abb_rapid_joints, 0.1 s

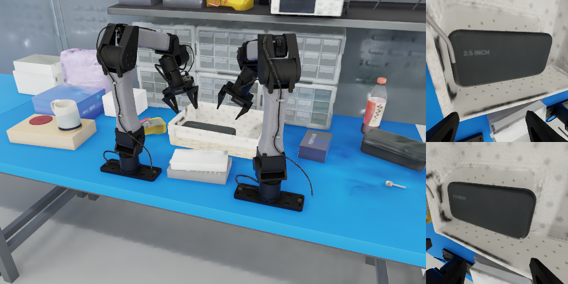R joints 26 89 72 -57 -20 28, 270 -25 141, 7 44 -89, 4 -90 -44, 73. L joints -8 86 71 -71 21 -8, 260 135 137, 0 -36 -93, -1 -93 36, 78. Camera -820 -332 635, 83 28 -48, 32 -95 0
T_ROB_R: MoveAbsJ [26.3,88.7,72.3,-56.7,-20.4,28.1], vmax, fine, tool0;
T_ROB_R: g_MoveTo 72.8;
T_ROB_L: MoveAbsJ [-8.3,86.4,71.3,-71.1,21.5,-8.3], vmax, fine, tool0;
T_ROB_L: g_MoveTo 77.7;

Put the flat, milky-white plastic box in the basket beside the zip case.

T_ROB_R: MoveAbsJ [28.2,81.1,64.0,-57.4,-19.6,26.6], vmax, fine, tool0;
T_ROB_R: g_MoveTo 70.1;
T_ROB_L: MoveAbsJ [-13.1,71.9,58.0,-63.9,19.3,-19.8], vmax, fine, tool0;
T_ROB_L: g_MoveTo 74.6;
